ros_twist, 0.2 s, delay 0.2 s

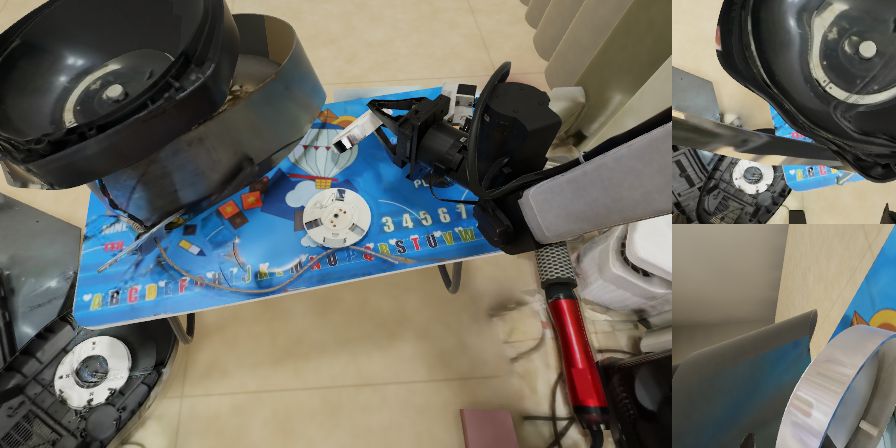R 469 -37 85, 66 73 -15, -11 -10 -99, 27. L 279 353 313, 46 0 -89, 0 -100 1, 92. Camera 105 2 453, 46 3 -89, 3 -100 -2

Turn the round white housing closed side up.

right_twist: {linear: {x: 0.000, y: 0.000, z: -0.002}, angular: {x: 0.00, y: 0.00, z: 0.00}}
right_gripper: {position: 0.026}
left_twist: {linear: {x: 0.000, y: 0.000, z: 0.000}, angular: {x: 0.00, y: 0.00, z: 0.00}}
left_gripper: {position: 0.092}
